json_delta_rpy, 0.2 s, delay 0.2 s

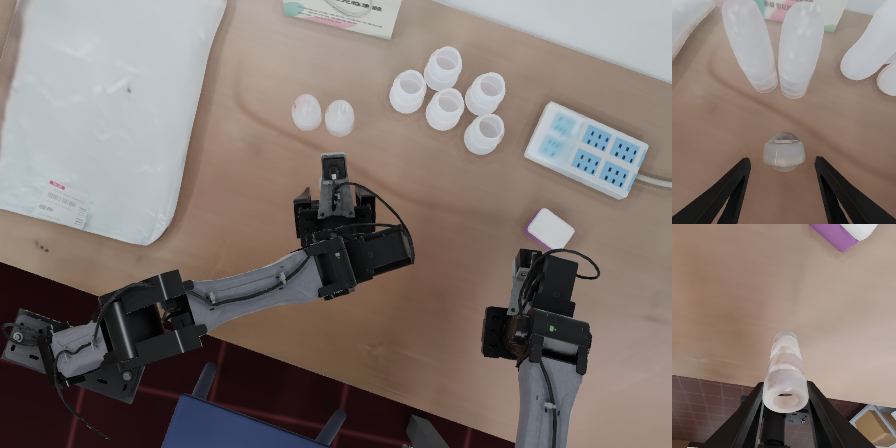R 248 -286 105, -2 0 -100, 22 -98 -1, 44. L 361 20 44, 62 27 -74, 38 -92 -2, 69. Camera 208 -39 1412, 8 3 -100, 33 -94 0

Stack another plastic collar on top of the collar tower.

{"right": {"grip": 0.36}, "left": {"position": {"x": 0.1, "y": 0.2, "z": -0.4}, "grip": 0.76}}
